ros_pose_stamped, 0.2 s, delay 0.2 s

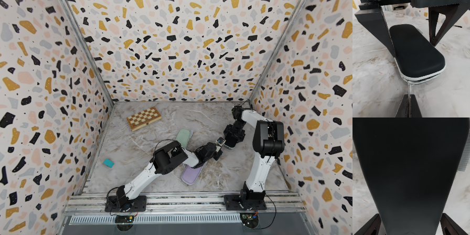R 366 -322 44, -7 1 -100, -55 -83 3, 77. L 315 -242 24, 56 -76 -34, -80 -60 2, 2. Camera -145 62 870, 64 -2 -77, -1 -100 1
right_pose: {position: {x: 0.3656, y: -0.3225, z: 0.0441}, orientation: {x: 0.957, y: -0.288, z: -0.034, w: 0.004}}
right_gripper: {position: 0.0767}
left_pose: {position: {x: 0.3150, y: -0.2421, z: 0.0243}, orientation: {x: 0.735, y: -0.359, z: 0.511, w: 0.266}}
left_gripper: {position: 0.0024}

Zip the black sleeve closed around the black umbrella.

right_pose: {position: {x: 0.3602, y: -0.3391, z: 0.0399}, orientation: {x: 0.996, y: -0.067, z: -0.041, w: 0.029}}
right_gripper: {position: 0.0362}
left_pose: {position: {x: 0.3334, y: -0.2296, z: 0.0268}, orientation: {x: 0.734, y: -0.384, z: 0.496, w: 0.262}}
left_gripper: {position: 0.0000}
